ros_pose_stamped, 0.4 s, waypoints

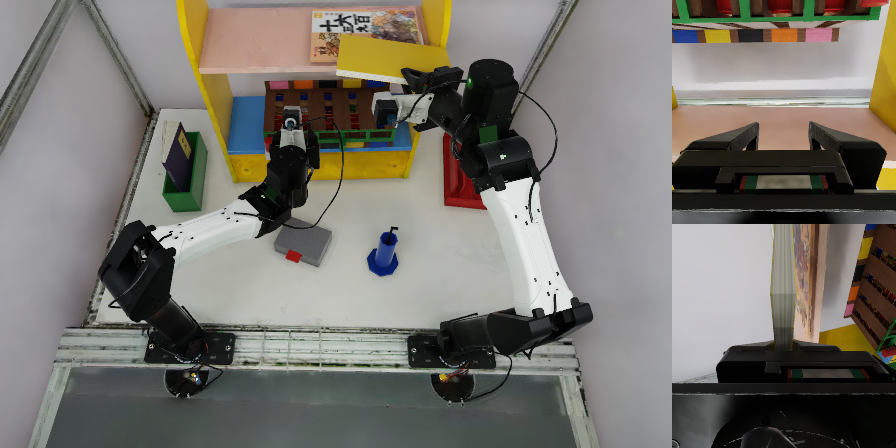R 370 -149 488, 84 51 -15, -23 9 -97, 11. L 409 59 312, 100 1 -3, 0 100 1, 46. Camera -198 -24 969, 49 -1 -87, 1 -100 1
right_pose: {position: {x: 0.3695, y: -0.1490, z: 0.4881}, orientation: {x: -0.621, y: 0.436, z: -0.261, w: 0.596}}
right_gripper: {position: 0.0114}
left_pose: {position: {x: 0.4092, y: 0.0585, z: 0.3123}, orientation: {x: 0.002, y: 0.719, z: 0.005, w: 0.695}}
left_gripper: {position: 0.0462}

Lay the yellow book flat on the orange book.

right_pose: {position: {x: 0.3879, y: -0.1220, z: 0.5302}, orientation: {x: -0.626, y: 0.331, z: -0.306, w: 0.636}}
right_gripper: {position: 0.0000}
left_pose: {position: {x: 0.4092, y: 0.0584, z: 0.3122}, orientation: {x: 0.002, y: 0.719, z: 0.004, w: 0.695}}
left_gripper: {position: 0.0464}
